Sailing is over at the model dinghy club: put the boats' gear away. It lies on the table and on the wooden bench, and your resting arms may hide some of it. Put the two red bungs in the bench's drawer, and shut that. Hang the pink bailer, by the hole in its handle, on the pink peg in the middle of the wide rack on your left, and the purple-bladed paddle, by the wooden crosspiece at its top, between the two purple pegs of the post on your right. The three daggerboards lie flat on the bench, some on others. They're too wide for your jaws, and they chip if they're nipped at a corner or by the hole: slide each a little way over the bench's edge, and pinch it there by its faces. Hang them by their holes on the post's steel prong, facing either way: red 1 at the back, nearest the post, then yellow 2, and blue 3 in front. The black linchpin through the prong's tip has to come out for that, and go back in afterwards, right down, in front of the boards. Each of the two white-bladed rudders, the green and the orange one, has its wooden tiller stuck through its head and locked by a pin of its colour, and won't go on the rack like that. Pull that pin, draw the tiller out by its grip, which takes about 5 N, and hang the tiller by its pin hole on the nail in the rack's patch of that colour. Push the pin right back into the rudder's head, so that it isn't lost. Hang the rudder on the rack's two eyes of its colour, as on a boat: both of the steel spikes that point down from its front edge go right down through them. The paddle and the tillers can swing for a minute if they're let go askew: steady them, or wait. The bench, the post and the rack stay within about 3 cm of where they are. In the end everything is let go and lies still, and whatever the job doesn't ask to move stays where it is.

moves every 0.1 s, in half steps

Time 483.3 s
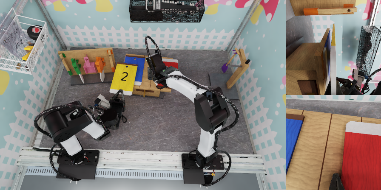C561 R517699400498571570600499504000 L472694366515502599502400502004

R492498502
R486486505
R480476505
R478458505
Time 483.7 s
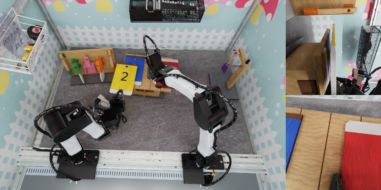C561 R517699400501573568600496502000 L472694366515502599502400502004

R476442505504498506500
R478426505508496508500
R480414509510496510500
R494418502513488511500
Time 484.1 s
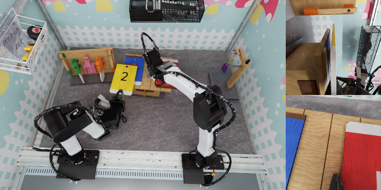C561 R517695399502575566600494503000 L472694366515502599502400502004

R506422496513478511500
R525434483513464511500
R541436474517452513500
R543438474525444515500
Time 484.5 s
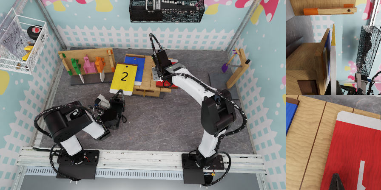C561 R525696393496579561599494515000 L472694366515502599502400502004

R531436481533438517500
R519434487543434516500
R514432491549432514500
R514428493555432512500
